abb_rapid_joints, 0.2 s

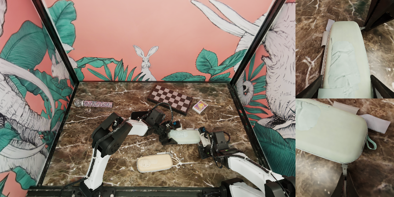R joints 14 62 18 -14 -3 -4, 233 -236 22, 50 16 -85, 31 -95 0, 4. L joints -41 122 68 6 38 34, 297 -98 27, -2 -81 -58, -100 1 2, 80. Camera -133 55 895, 63 0 -78, 1 -100 0
T_ROB_R: MoveAbsJ [13.9,61.7,18.2,-13.8,-2.5,-3.6], vmax, fine, tool0;
T_ROB_R: g_MoveTo 4.1;
T_ROB_L: MoveAbsJ [-41.4,122.4,68.0,6.2,37.7,34.4], vmax, fine, tool0;
T_ROB_L: g_MoveTo 79.8;

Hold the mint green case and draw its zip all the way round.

T_ROB_R: MoveAbsJ [-1.3,69.0,22.6,-16.7,-20.8,-36.1], vmax, fine, tool0;
T_ROB_R: g_MoveTo 0.0;
T_ROB_L: MoveAbsJ [-41.5,122.4,67.8,6.5,37.7,34.8], vmax, fine, tool0;
T_ROB_L: g_MoveTo 70.7;
